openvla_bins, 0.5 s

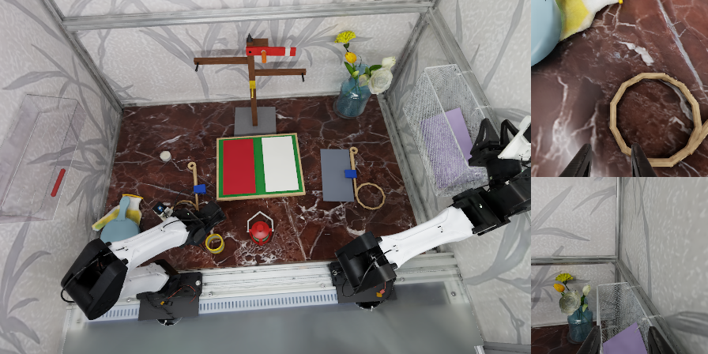R 503 -113 641, 10 -93 34, 99 8 -8, 40. L -289 162 969, -51 2 86, 58 -74 36, 33. Camera 987, -1 -45 -89

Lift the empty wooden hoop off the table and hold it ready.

128 128 128 128 128 128 108 128 128 128 128 128 128 92
